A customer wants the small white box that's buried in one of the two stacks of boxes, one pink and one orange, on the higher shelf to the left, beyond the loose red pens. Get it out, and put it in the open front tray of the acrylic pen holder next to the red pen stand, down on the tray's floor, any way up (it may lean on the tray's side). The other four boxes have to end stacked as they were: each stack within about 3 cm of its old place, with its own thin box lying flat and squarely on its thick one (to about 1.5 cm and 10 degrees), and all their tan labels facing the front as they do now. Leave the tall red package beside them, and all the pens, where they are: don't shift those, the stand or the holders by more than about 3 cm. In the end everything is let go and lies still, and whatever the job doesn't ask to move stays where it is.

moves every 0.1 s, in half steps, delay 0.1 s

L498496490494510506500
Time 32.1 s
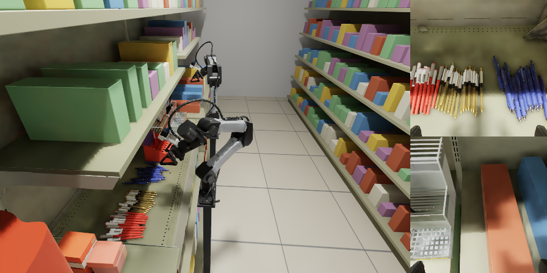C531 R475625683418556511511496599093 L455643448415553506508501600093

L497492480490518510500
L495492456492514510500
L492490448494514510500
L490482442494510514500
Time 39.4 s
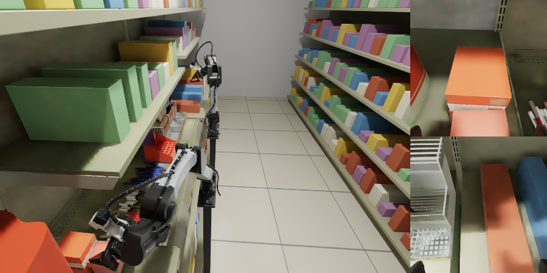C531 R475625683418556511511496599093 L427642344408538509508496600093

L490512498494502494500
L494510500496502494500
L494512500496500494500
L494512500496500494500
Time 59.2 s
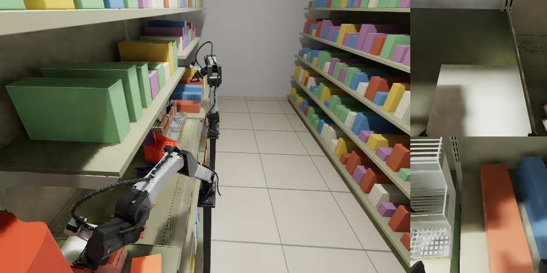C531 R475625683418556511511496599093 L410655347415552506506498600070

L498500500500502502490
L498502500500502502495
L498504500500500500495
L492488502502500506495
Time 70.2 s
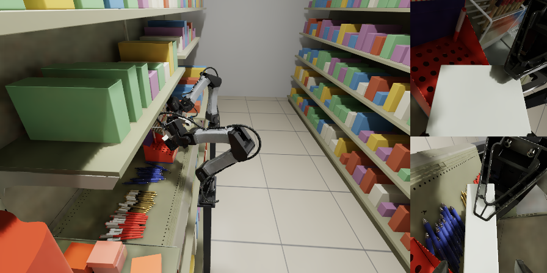C531 R456656519493531405467410473055 L457657509465547581572458556069

R496502488
R496502488
R496502490
R494502492
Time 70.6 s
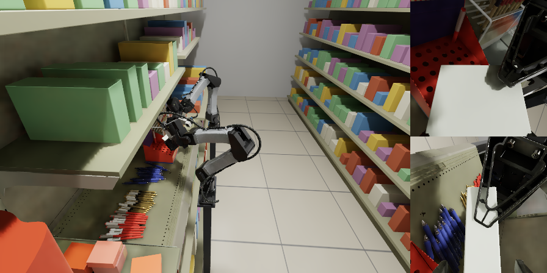C531 R456656517493531405467410473055 L458657509465547581572458555069

R494500496
R494498496
R496500498
R496500498
hold
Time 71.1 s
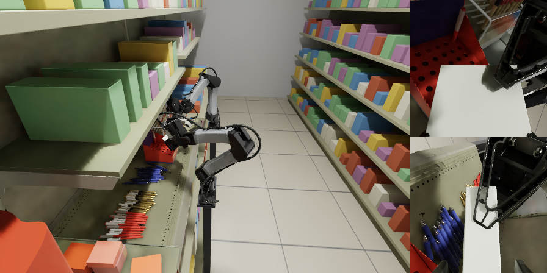C531 R455656517492531405467410473055 L458658509465547581572458555069

hold
hold
hold
hold
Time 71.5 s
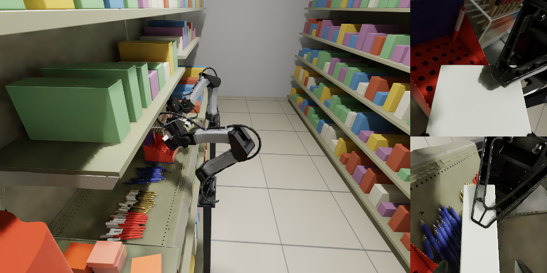C531 R455656517490531406466410473055 L458658509465547581572458555069

hold
R500500500500498498495
R500500500500498498495
R500500500500498498493
R502502500500498498493
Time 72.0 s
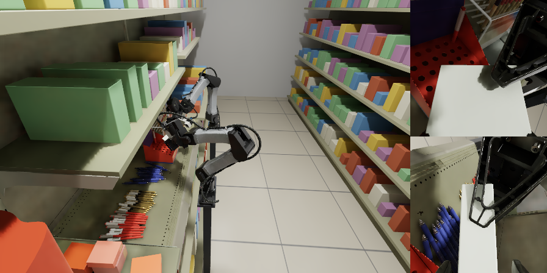C531 R455656517490531405466410474047 L458658509465547581572458555069

R502502502500498498493
R502502502500498498493
R502502502500500498493
R502502500500500500493
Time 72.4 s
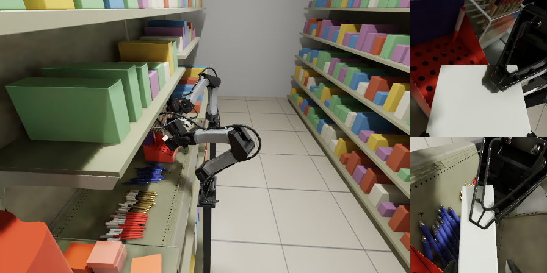C531 R455656517491531405466410473037 L458658509465547581572458555069

R500502500500500500493
R500502502500500500493
R500502502500500500493
R502502500500500500493
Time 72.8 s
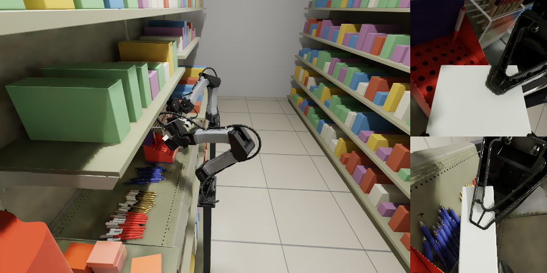C531 R455656517492531405466410473028 L458657509465547581572458555069

R500500500500500500493
R500500500500500502493
R498498502500502502493
R498498500500500502493
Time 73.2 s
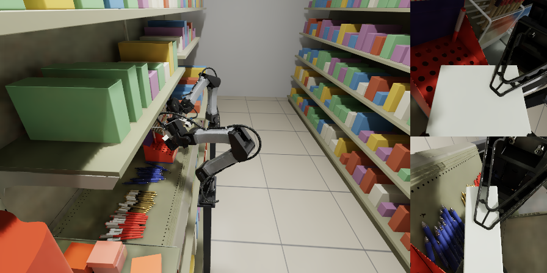C531 R455656517492532406465410473022 L458657509465547581572457555069

R498496500500502502493
R498496500500500502507
hold
R498496500
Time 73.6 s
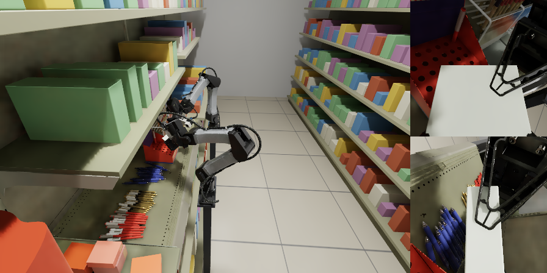C531 R455657517492532406465410473022 L458657509465547581571457555069

hold
L500502500498500500524
R498496500 L500502500498500500524
L500500500498500500515
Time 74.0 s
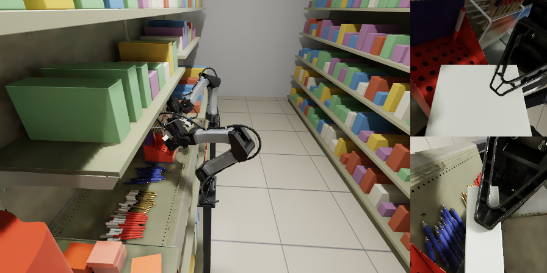C531 R455657517492532406466410473022 L458658509465547581571457555092

hold
hold
hold
L526508485496508496500
L551518470492514492500
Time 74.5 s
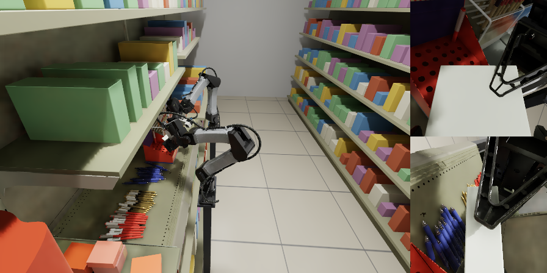C531 R455657517492532406466410472022 L459658509466548581572458555092

L559520468494516490500
R504502514500506492500 L540506449496506498500
R507506526501510482500 L522496433496496504500
R511510534503512478500 L510490428498492508500
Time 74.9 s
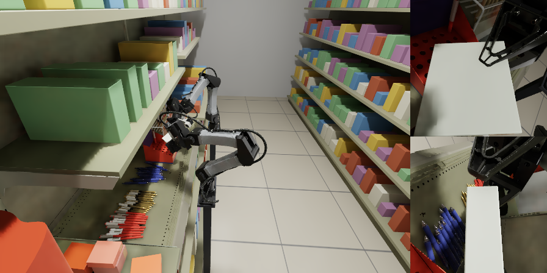C531 R455656518491532406464411473022 L462656499463548580573462557092

R520516553505516472500 L498488432496490510500
R524522569507520466500 L486492436494488512500
R526524575507522464500 L478496439494486510500
R526522577507524464500 L472496437494484510500
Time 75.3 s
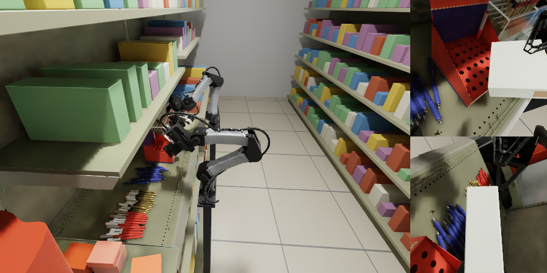C531 R458655526487534407453415476022 L458654489451547573568469566092

R526524575507524462500 L468494435494482512500
R528528579507524460500 L466496433494480512500
R522530555505516468500 L481498459498490508500
R522532553505516468500 L483496457498490508500
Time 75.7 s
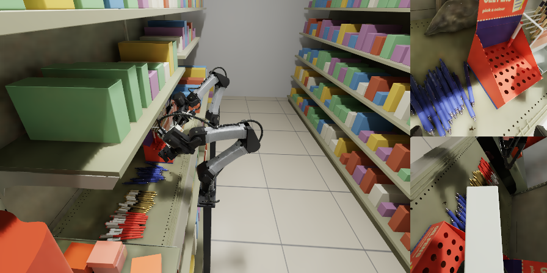C531 R460654537480537409440422482022 L451653476437546562559476577092

R524534553505516466500 L480494449496488510500
R526532565505520462500 L472492429496480510500
R526524549503514470500 L483494453498488508500
R523526545503514468500 L487494452498488508500
